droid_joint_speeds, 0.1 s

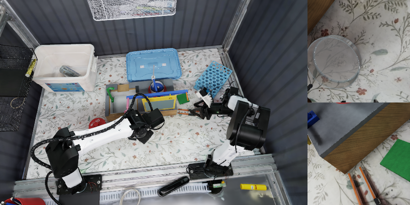R joints -24 97 47 -39 -59 -67, 298 -278 69, 35 78 -52, 76 -56 -33, 52. L joints -64 105 81 -62 -12 -18, 189 3 89, 22 3 -98, -69 -70 -18, 24. Camera -91 -49 923, 46 -3 -89, -10 -99 -2

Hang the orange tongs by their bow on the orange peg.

[-0.05, -0.26, -0.09, 0.05, 0.14, 0.86, 0.40, 0.00, 0.00, 0.00, 0.00, 0.00, 0.00, 0.74]
